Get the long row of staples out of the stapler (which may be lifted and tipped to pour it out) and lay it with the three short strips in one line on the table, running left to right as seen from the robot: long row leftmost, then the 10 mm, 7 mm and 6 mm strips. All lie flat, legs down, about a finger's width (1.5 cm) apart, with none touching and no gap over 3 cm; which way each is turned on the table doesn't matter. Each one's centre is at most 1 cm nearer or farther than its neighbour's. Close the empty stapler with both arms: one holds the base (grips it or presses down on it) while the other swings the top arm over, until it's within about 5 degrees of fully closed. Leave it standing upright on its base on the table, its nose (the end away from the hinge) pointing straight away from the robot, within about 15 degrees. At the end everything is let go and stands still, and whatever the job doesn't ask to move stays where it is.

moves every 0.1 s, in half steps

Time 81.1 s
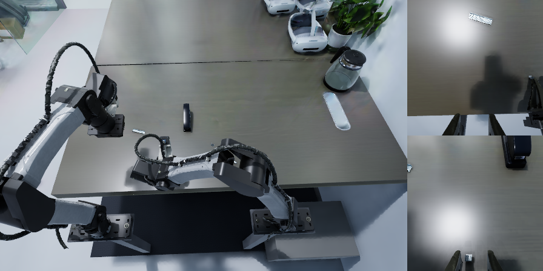C558 R467700349495564576600501505026 L428662352500597524600499502028

R496514498508504492500 L490476506510498502500
R498514498506504492500 L492490504
R500516498506504492500
R506514498506504492500
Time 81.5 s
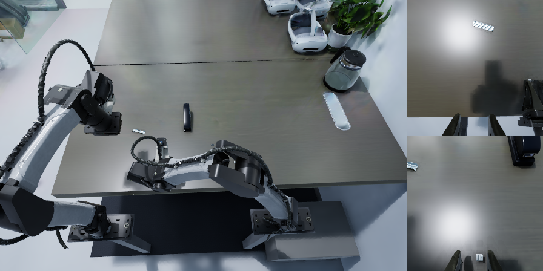C558 R464701349495564577600502505026 L427660353499596527600500503028

R510512500506504490500
R514510499506504490500
R514508501506502490500
R516506501506502492500
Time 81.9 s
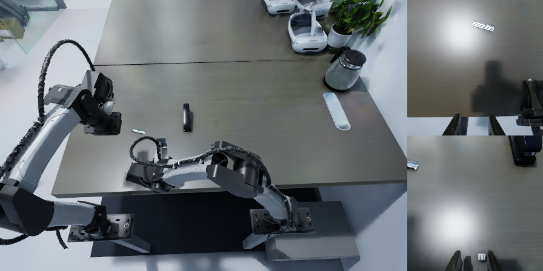C558 R464701349495563577600502504026 L427660353499596527600500503028

R516508499506502492500
R514508499504502492500
R514510499502502492500
R512508499500502494500
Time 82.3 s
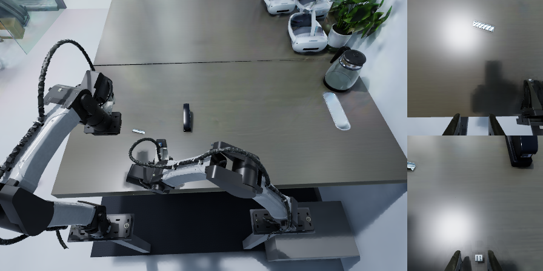C558 R465702349497562579600499504026 L427660353499596527600500503028

R506504500
hold
hold
hold
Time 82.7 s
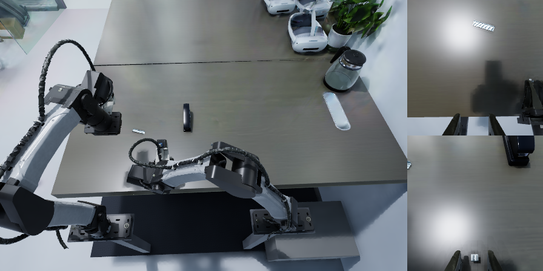C558 R465702349499562579600498503026 L427660353499596527600500503028

hold
R500502502500502502500
R502506504500504502500
R502510504
R502516504
R500512504
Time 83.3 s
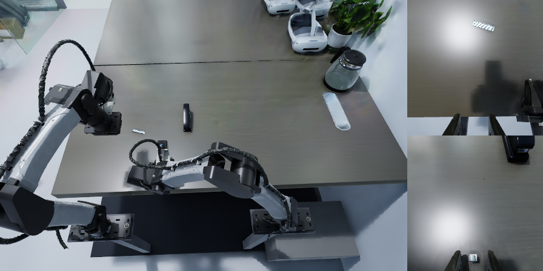C558 R466704349500562578600498502026 L427660353499596527600500503028

R500508504
R500504504
R500500504
R500500504
R500500504
hold
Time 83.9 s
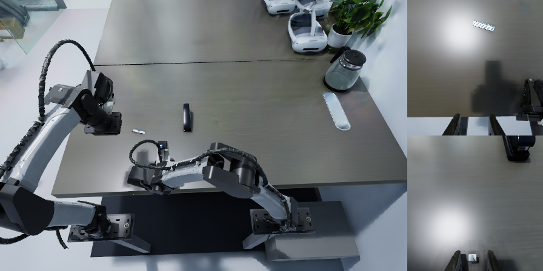C558 R466704349500562578600498502026 L427660353499596527600500503028

R500500502500500500478
R500500500500500500478
R500500500500500500490
hold
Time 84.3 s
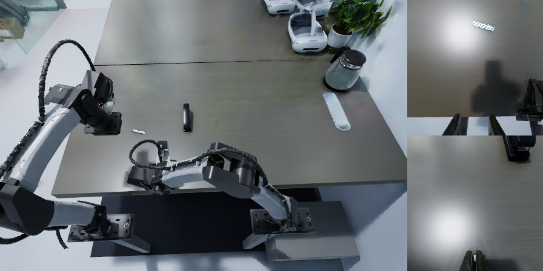C558 R466704349500562578600498502006 L427660353499596527600500503028

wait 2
R500482500502500504506
R498462498502500510500
R502446496496500510500
R506432496492500508500
R508408502480500507500
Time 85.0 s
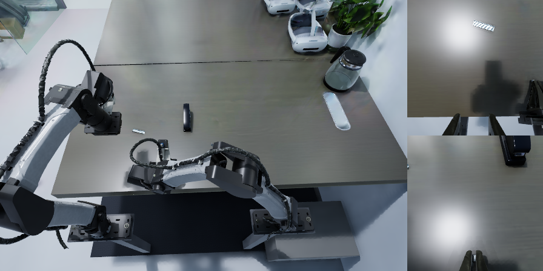C558 R466701349499562578600500502006 L427660353499596527600500503028

R508398506468498505500
R509396520454498506500
R515402529444496503500
R531422527438492499500
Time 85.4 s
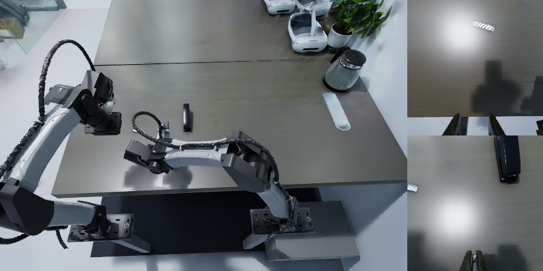C558 R467687356499574567600504498006 L427660353499596527600500503028

R545440518434488495500
R564460499432486495500
R572464489432484497500
R581472476434484499500
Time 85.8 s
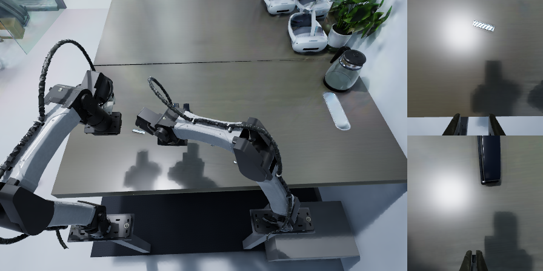C558 R477684362502590543600499497006 L427660353499596527600500503028

R583472468438486503500
R568470465450486506500
R570476459456486508500
R576488454458488506500
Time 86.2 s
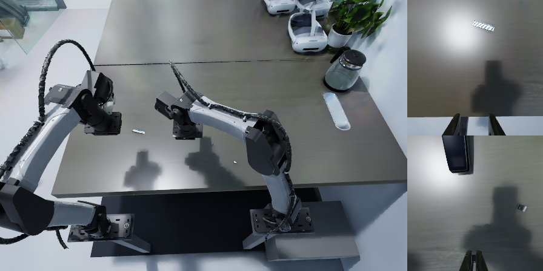C558 R490683361503598522600497499006 L427660353499596527600500503028

R584496454456488506500
R560490463466490508500
R558494461468490509500
R558496457470490509500
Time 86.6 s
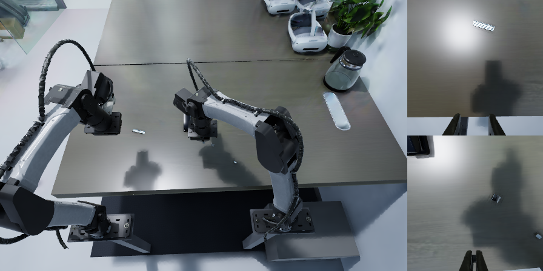C558 R502686359504600506600496500006 L427660353499596527600500503028

R570502453466490510500
R554494461472492511500
R554500463472494511500
R552506460472492511500
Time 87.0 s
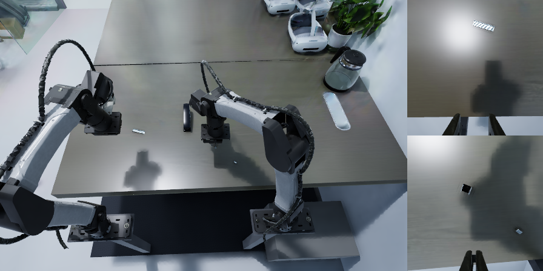C558 R514690356505600494600495500006 L427660353499596527600500503028

R562516455470492509500
R542508464476494511500
R533514468479494513500
R521516473481494515500
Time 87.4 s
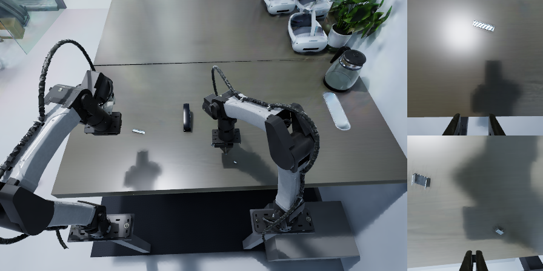C558 R523696352507598483600493502006 L427660353499596527600500503028

R519520473481494513500
R511522479483496513500
R499524484485496513500
R495526482484496511500
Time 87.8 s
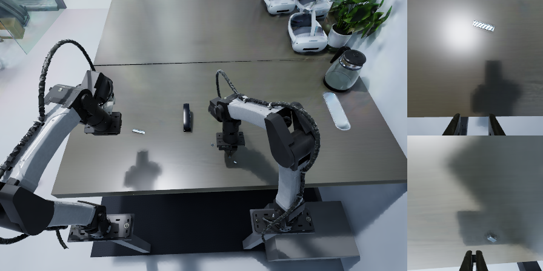C558 R527700351506597478600495503006 L427660353499596527600500503028

R493524482486498511500
R491518484488498511500
R491514486490500510500
R489514486490500510500
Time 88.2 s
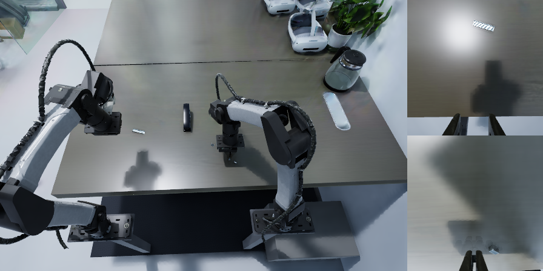C558 R527704351506597476600495504006 L427660353499596527600500503028

R491516482490500508500
R493516478490500508500
R493510480490500508500
R493504480490500508500
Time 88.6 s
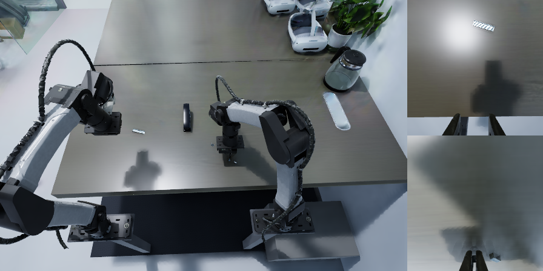C558 R527706351505597476600495504006 L427660353499596527600500503028

R493504480490500508500
R493504480490500508500
R493504480490500508500
R493504480490500508500
R493504482492498508500
R493504482492498506500
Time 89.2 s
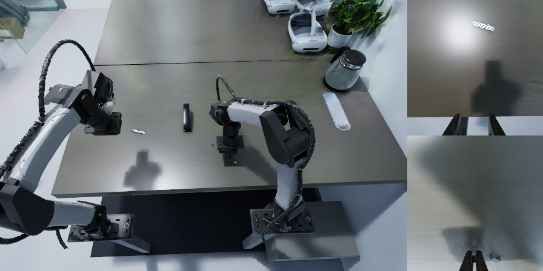C558 R527706351504597475600496504006 L427660353499596527600500503028

R493504482492498506500
R493504482492500506500
R493502482492500506500
R493504482492500506500
R493504482492500506500
R493502482492500506500
R497488482492500506500
R499472482492500506500
R495468480492500506500
R493462478492500506500
R491466482494500506500
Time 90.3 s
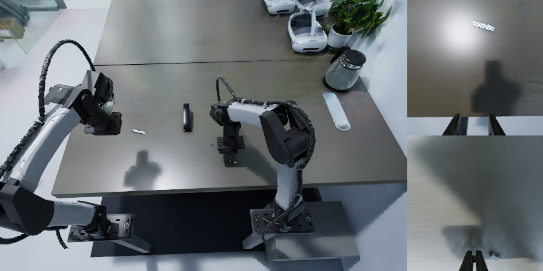C558 R527705349505596474600496504006 L427660353499596527600500503028

R489470488496500506500
R490476492498500506500
R490482492498500508500
R492486492498500508500
R492488492498500508500
R492490492498500506500
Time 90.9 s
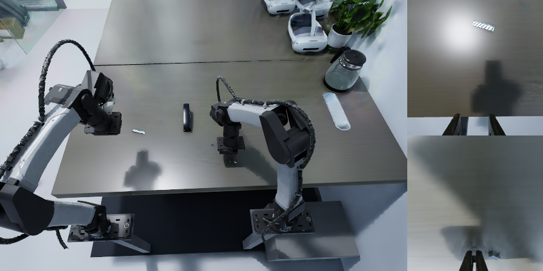C558 R527706349505596473600496504006 L427660353499596527600500503028

R490492492498500506500
R492496492498500506500
R492502490498500506500
R492502490498500506500
R492502490498500506500
R492502490496500506500
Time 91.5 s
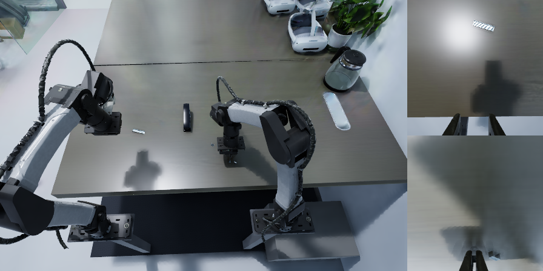C558 R527706349504596474600496504006 L427660353499596527600500503028

R492502490496500506500
R492502490496500506500
R492502490496500506500
R492502490496500506500
R492502490496500506500
R492502490496500506500
R492502490496500506500
R492502490496500506500
R494502490496500506500
R492502490496500506500
R492502490496500506500
R491494486496500506500
R489484482496500506500
R487484483496500506500
R485484485496500504500
R485490487
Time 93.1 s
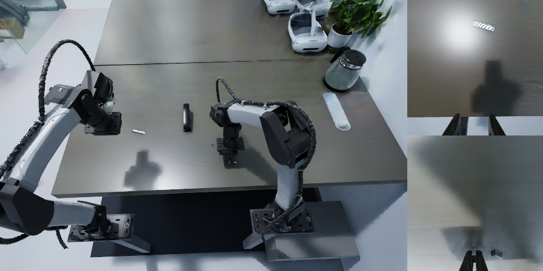C558 R527706348504596474600497504006 L427660353499596527600500503028

R488494491
R492498490
R494502490
R494502490
R494502490
R494502490
R494502490
R494502490
R494502490
R494502490
R494502490
R494502490
R494502490
R494502490
R494502490
R494502490
R498500496498502502515
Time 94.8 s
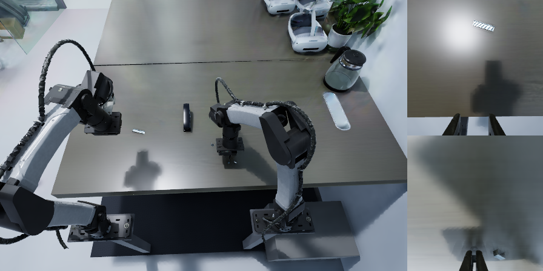C558 R526706348504596474600497505008 L427660353499596527600500503028

R504500500500500500515
R502498500500500500510
R498496500
R492480504504500504500
R490466508510500510500
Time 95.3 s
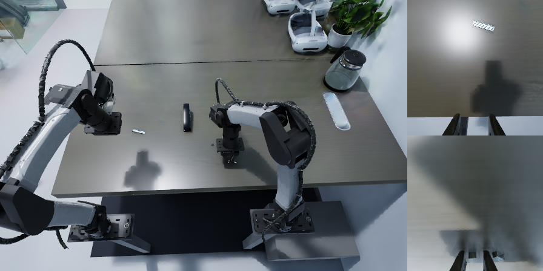C558 R527706348504596474600497505019 L427660353499596527600500503028

R489452513515500511500
R487436515519500515500
R491440512517490513500
R494454508512480509500
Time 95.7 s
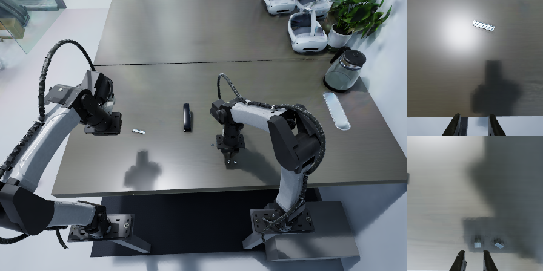C558 R525701350499598481600502506019 L427660353499596527600500503028

R496468506508466506500
R496472508508456502500
R493470512510448504500
R489468517512444503500
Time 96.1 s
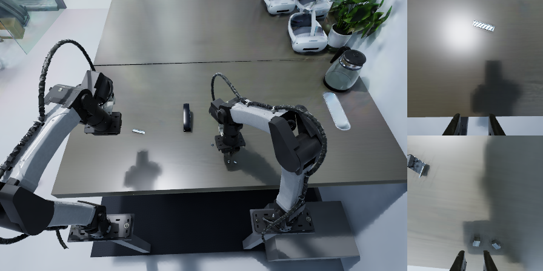C558 R525700351501599484597503524019 L427660353499596527600500503028

R487468519512442505500
R487470521514442505500
R483472523516442507500
R479472527519442511500
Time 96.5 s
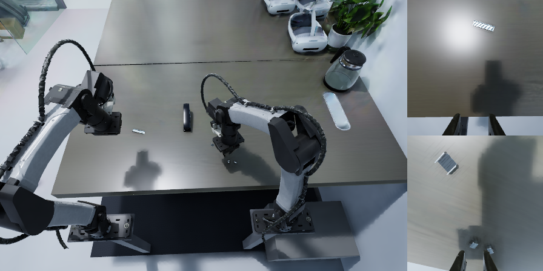C558 R524699352503599488589503546019 L427660353499596527600500503028

R476472533523444515500
R472470535527444519500
R472470533529448525500
R469470529531450527500
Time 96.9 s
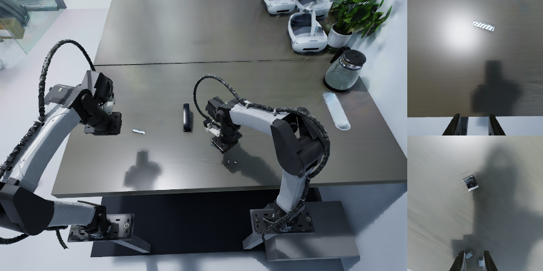C558 R522699356498600498572503569019 L427660353499596527600500503028

R469472529532454533500
R466472534534458536500
R462470534534462542500
R460468536534466546500
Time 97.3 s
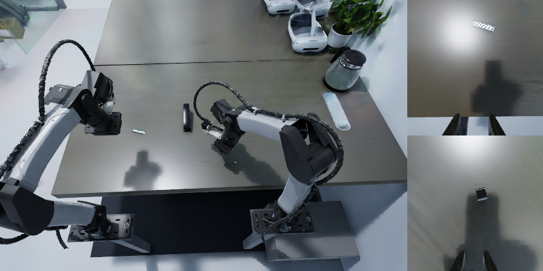C558 R521699357487599507559502580019 L427660353499596527600500503028

R458464538534470552500
R456462538535474554500
R454460538535476558500
R452456540537478560500
